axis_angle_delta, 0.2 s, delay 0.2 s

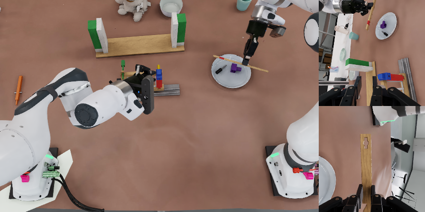R 375 -355 179, -79 29 -54, -54 9 84, 17. L 241 30 301, 66 -50 -56, -64 1 -77, 23. Camera -298 -1 1232, 41 1 -91, -1 -100 -1

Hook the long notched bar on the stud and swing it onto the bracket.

right position: -1.7 5.7 2.2; rotation: 0.13 0.93 -0.34 12.1; gripper: 0.0
left position: -2.5 -5.5 1.8; rotation: -0.16 -0.77 -0.61 11.7; gripper: 2.4
